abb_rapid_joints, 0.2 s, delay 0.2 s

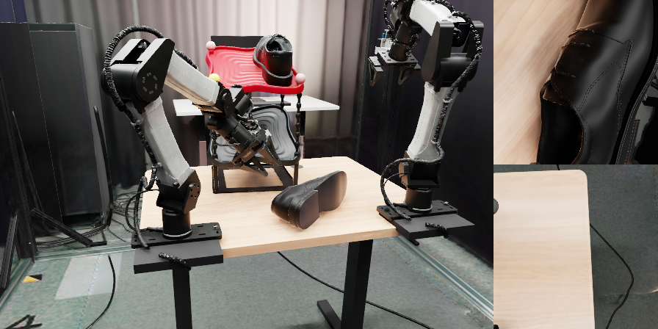R joints -13 76 99 -83 -5 -10, 277 -360 325, 51 -3 -86, -3 -100 1, 94. L joints -44 65 38 -33 38 -20, 112 59 126, -15 -71 -69, -50 -55 67, 49. Camera -755 315 424, 93 -21 -31, -22 -98 0
T_ROB_R: MoveAbsJ [-13.0,76.1,99.2,-82.7,-5.1,-10.2], vmax, fine, tool0;
T_ROB_R: g_MoveTo 94.0;
T_ROB_L: MoveAbsJ [-43.9,65.0,37.8,-33.4,38.0,-20.0], vmax, fine, tool0;
T_ROB_L: g_MoveTo 49.2;

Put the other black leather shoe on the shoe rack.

T_ROB_L: MoveAbsJ [-42.3,68.3,34.9,-30.2,45.7,-15.0], vmax, fine, tool0;
T_ROB_L: g_MoveTo 49.5;
